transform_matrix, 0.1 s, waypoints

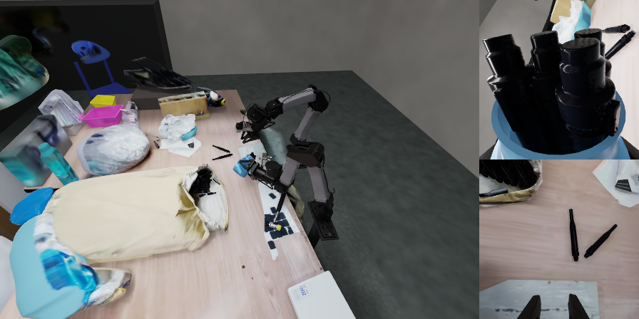R 342 -196 181, 62 -6 -78, 20 -95 23, 26. L 353 -64 110, 73 -68 -4, -31 -29 -91, 83. Camera 461 783 954, -7 -73 -68, -100 9 0
right matrix: 0.759 0.199 0.620 0.342 0.298 -0.953 -0.059 -0.196 0.579 0.230 -0.782 0.181; gripper: 0.026
left matrix: -0.604 -0.312 0.733 0.353 -0.676 -0.286 -0.679 -0.064 0.422 -0.906 -0.038 0.110; gripper: 0.083

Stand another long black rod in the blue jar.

right matrix: 0.711 -0.112 0.694 0.373 0.044 -0.978 -0.203 -0.234 0.702 0.175 -0.690 0.156
left matrix: -0.604 -0.313 0.733 0.353 -0.676 -0.286 -0.679 -0.065 0.422 -0.906 -0.039 0.109; gripper: 0.042
